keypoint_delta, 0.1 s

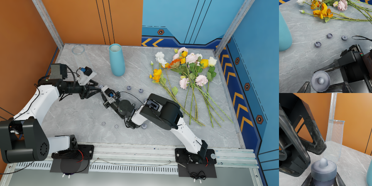R -181 712 441, -69 -15 70, 72 -12 68, 25. L -197 671 428, 79 51 35, 47 -13 -88, 43. Camera 837, 2 86 51, 100 -2 0

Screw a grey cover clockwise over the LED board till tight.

R500500500518497517482503483 L504498504503496503500489513
